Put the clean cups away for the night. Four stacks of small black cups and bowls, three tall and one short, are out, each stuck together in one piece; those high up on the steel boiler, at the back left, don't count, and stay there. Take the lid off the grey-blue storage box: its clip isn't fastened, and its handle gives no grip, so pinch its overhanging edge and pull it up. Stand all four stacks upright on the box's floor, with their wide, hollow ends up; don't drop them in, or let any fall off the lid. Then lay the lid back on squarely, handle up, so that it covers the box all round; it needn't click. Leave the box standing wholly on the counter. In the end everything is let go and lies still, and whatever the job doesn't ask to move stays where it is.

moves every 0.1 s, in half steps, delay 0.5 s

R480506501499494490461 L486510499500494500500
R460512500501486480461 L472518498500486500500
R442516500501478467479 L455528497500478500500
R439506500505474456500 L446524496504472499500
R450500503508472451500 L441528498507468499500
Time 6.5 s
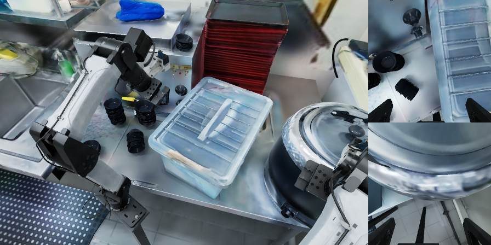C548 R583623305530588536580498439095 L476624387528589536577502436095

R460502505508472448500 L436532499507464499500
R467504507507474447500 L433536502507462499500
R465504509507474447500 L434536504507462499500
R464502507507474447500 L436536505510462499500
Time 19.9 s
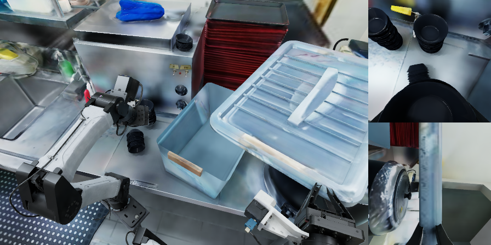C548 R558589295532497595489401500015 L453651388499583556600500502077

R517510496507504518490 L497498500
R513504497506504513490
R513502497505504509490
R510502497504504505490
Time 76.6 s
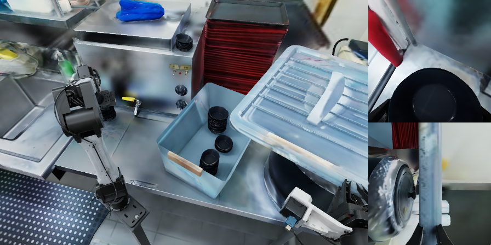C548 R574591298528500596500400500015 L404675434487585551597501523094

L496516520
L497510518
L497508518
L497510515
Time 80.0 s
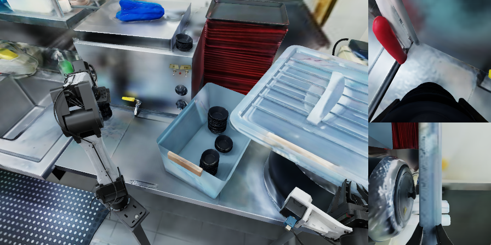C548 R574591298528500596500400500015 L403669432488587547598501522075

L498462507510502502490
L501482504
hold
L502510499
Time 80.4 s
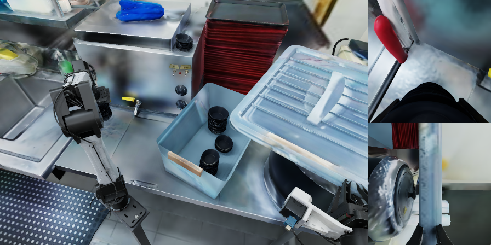C548 R574591298528500596500400500015 L402668431488587548598501522075

L502510499
L502508499
L500508500
L500508500
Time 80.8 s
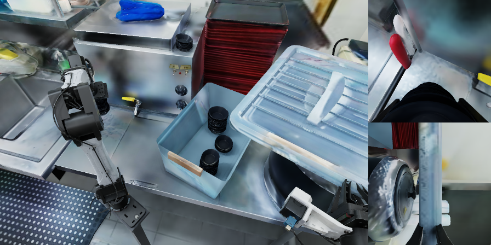C548 R574591298528500596500400500015 L401661433487584553598502522075

L500508500
L500508500
L500508500
L500508500
L523492490498502501490
L547476481497504500490
L566464470497506500490
L582450461500508500490
L577448458503506500490
L573456453500504500490
L572466452497504500490
L569474454494504500490
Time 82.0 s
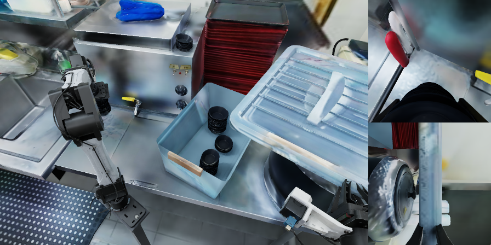C548 R574591298528500596500400500015 L404661432488585552598501520075

L570474453493504498490
L569470451494504500490
L565468452496504498490
L566462451497504500490
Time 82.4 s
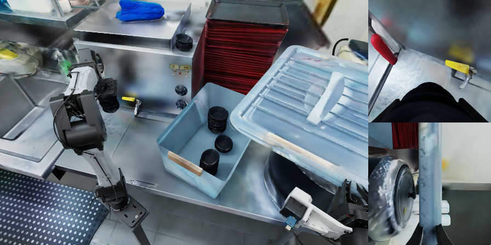C548 R574591298528500596500400500015 L417652428492583555599501513075

L566456454499504498490
L564456458500502500490
L563450459502502499490
L563450459502502499490
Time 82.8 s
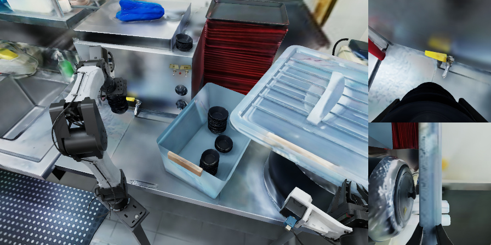C548 R574591298528500596500400500015 L430649422497585553600500506075

L558452460502502499490
L560452459502502499490
L561452458502500499490
L558454460502500499490
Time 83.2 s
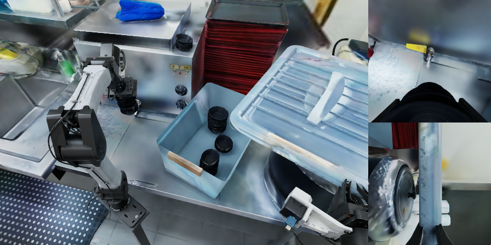C548 R574591298528500596500400500015 L442644416501586551600499499075

L558452460503500497490
L555452460502498496490
L552456463503498497490
L555458463502498496490
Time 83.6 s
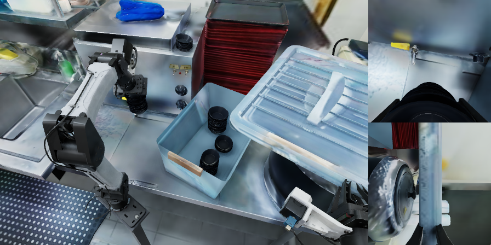C548 R574591298528500596500400500015 L454638412506586551600498493075

L557464465502498496490
L555468466500498497490
L558474469500498497490
L559482470499498498490
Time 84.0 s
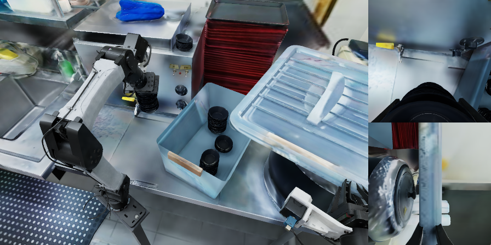C548 R574591298528500596500400500015 L467631407511585551599495487075

L557486472500498500490
L560488472502498499490
L563492472502498499490
L561494476502498499490
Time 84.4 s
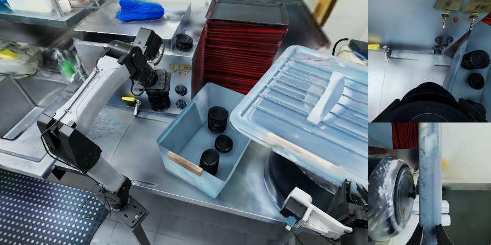C548 R574591298528500596500400500015 L478624400517584552598492482075

L562508481503500500490
L562522483505502503490
L561528488508502503490
L558548497507502505490
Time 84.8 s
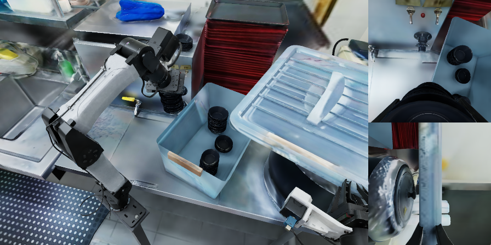C548 R574591298528500596500400500015 L491621394522583550596489476075

L555564508508502506490
L549568514509500508490
L544572515511502506490
L541572517512502505490
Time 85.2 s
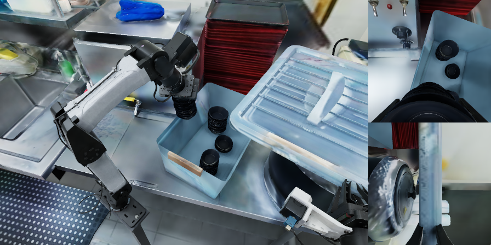C548 R574591298528500596500400500015 L502622388526584548595488470075

L536570517512502505490
L534572515514504507490
L533574514514506507490
L529574512512506508490
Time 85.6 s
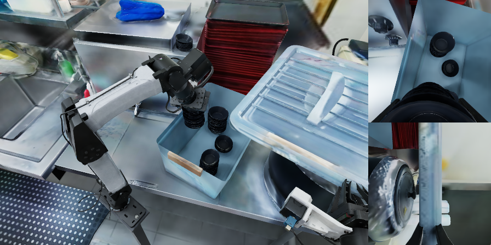C548 R574591298528500596500400500015 L510633386525585546593492464075

L526576512512504508490
L525578510512504505490
L522578507512504505490
L516572510512502505490
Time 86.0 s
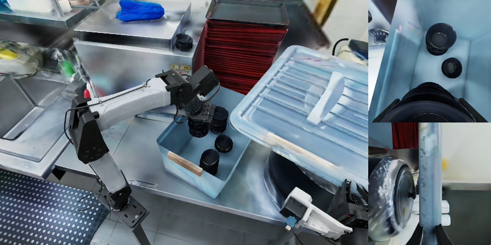C548 R574591298528500596500400500015 L515645386524585546592495461075

L513560510513500502490
L510550512511498501490
L506542510511498501490
L505536512510498502490
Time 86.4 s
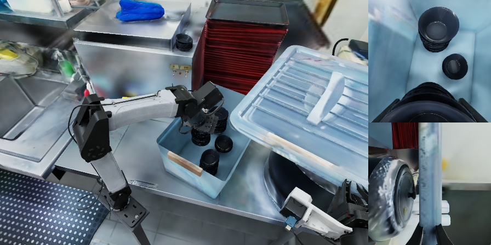C548 R574591298528500596500400500015 L518659385523586545590499457075

L501530510510498502490
L499522508511498504490
L498522507510498505490
L495522507510498505490
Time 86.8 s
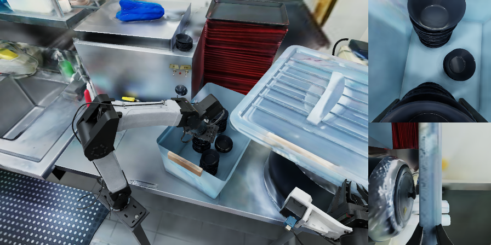C548 R574591298528500596500400500015 L519669384523586546589500455075

L494526505507496505490
L491528505507496505490
L492526507507496505490
L492520507507496505490
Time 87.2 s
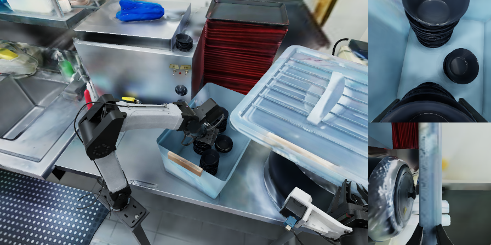C548 R574591298528500596500400500015 L520672385524585546589499455075

L494514505507496505490
L492510507507496505490
L492510507508496506490
L491510505507496508490
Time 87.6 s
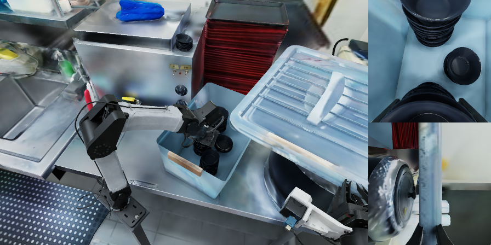C548 R574591298528500596500400500015 L520675385524585547589499455075

L491510505507496508490
L493510504505498506490
L493508504
L497502503
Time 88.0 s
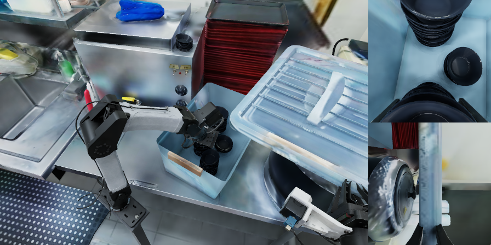C548 R574591298528500596500400500015 L521675385525585547589499455075

L498500501
hold
hold
hold
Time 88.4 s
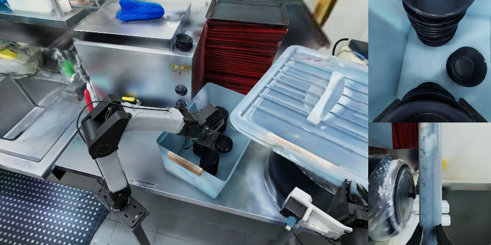C548 R574591298528500596500400500015 L520677385522584549589502455075

hold
L500500497500500500522
L502500499500500500522
L502500499499500498519
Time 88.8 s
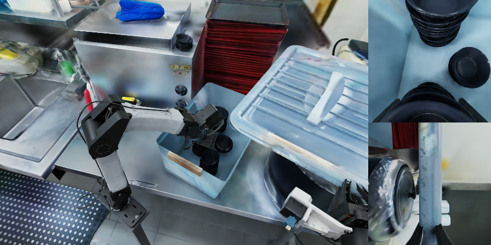C548 R574591298528500596500400500015 L519677386521584550590503456075

L496502498
L495504497
L496504495
L495498491
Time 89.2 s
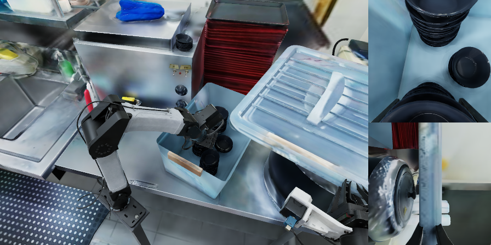C548 R574591298528500596500400500015 L520677386522584550590503456085

L495490491
L492484491
L494476490
L498468491
L501462492
L501460492
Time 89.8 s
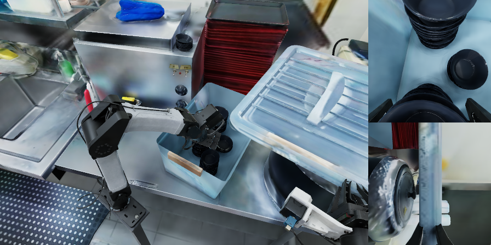C548 R574591298528500596500400500015 L520676386522583551590503456094

L499462490
L499464490
L498464489
L488424484499498498500
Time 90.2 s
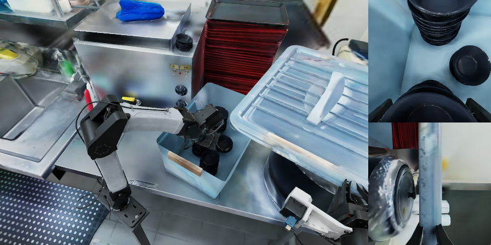C548 R574591298528500596500400500015 L518676385520584550590504456094

L479382481
L481394484
L478434487
L477490485497496508500
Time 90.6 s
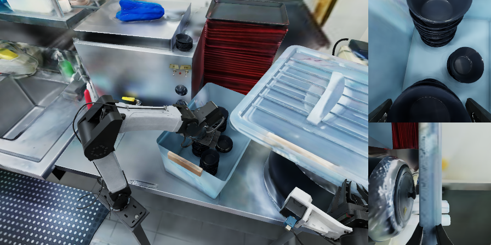C548 R574591298528500596500400500015 L519672384521584550589504455094

L481512490496498511500
L489508494498498507500
L493504498
L494504500
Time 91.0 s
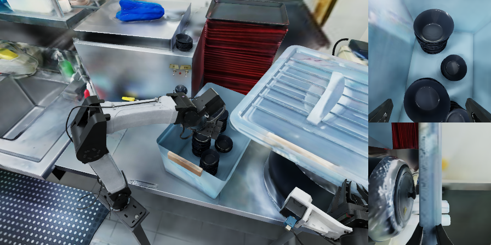C548 R574591298528500596500400500015 L519656383525582551589501455094

hold
hold
hold
hold
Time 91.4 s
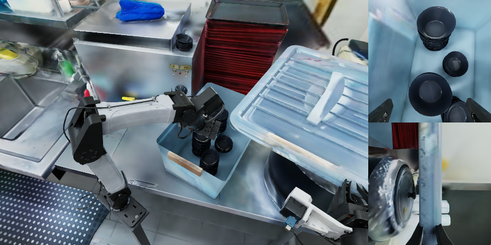C548 R574591298528500596500400500015 L517656382522583550589503455094

L477458510500498500500
L452418518501496502500
L423390530501494502500
L395384535500494500500
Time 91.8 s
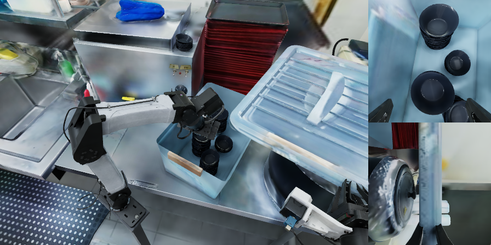C548 R574591298528500596500400500015 L516657382521584550590504456094

L376398533497496503500
L373412530494498502500
L379422528493502504500
L385426525493504501500
L389424521493506501500
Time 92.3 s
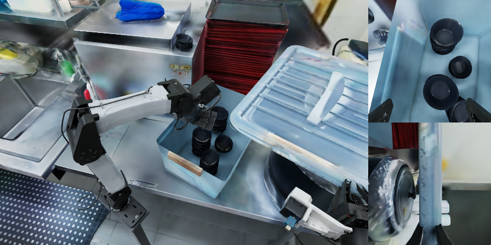C548 R574591298528500596500400500015 L510646387519583553592505460094

L392422522494508500500
L423442511494510500500
L454472502493514501500
L479498494490516501500
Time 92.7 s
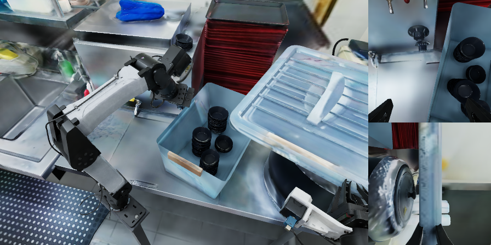C548 R574591298528500596500400500015 L490630396514583554595504469094

L490500495492514499500
L490492501497510497500
L493486501499508496500
L491486502499508496500
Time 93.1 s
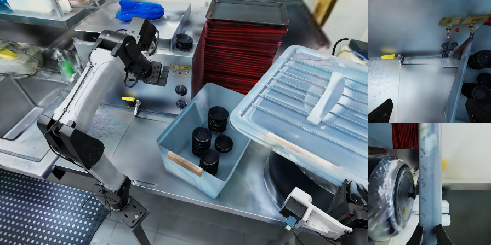C548 R574591298528500596500400500015 L471616403511582556597504475094

L493488504499506496500
L493490504499506496500
L498494501499506496500
L502494499502506496500
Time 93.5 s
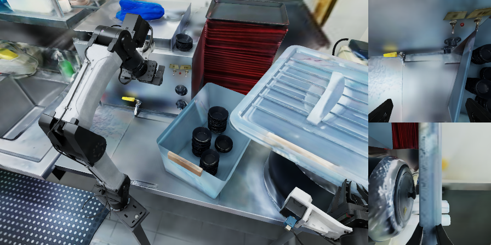C548 R574591298528500596500400500015 L468616403512584553596504472094

L504496499502508496500
L504496499502506496500
L504496499502506496500
L504496499502506496500
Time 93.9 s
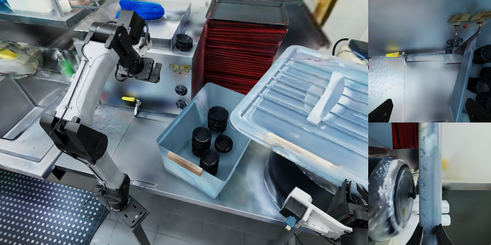C548 R574591298528500596500400500015 L466615403512585552596504472094

L504496499502504496500
L504496499
L503496500
L500496500
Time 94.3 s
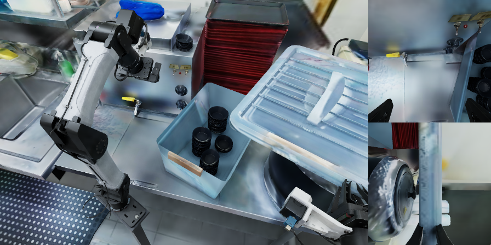C548 R574591298528500596500400500015 L466615403512585552596504471094

L500496500
hold
hold
hold
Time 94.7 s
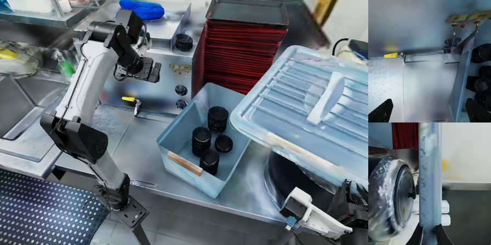C548 R574591298528500596500400500015 L466615403514585551595502470094

hold
R484502512502500499490
R467504523
R448510537504500499490
